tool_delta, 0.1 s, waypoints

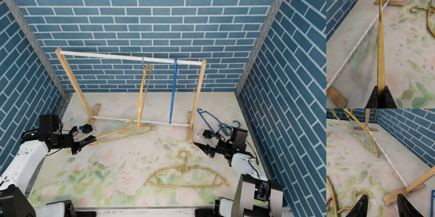R 167 727 435, -77 33 54, 48 -26 84, 42. L -305 703 420, 66 62 44, 39 22 -89, 10. Camera 881, 1 76 65, 100 -1 0

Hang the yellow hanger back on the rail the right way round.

R516462507527508494499 L514540511479512517490
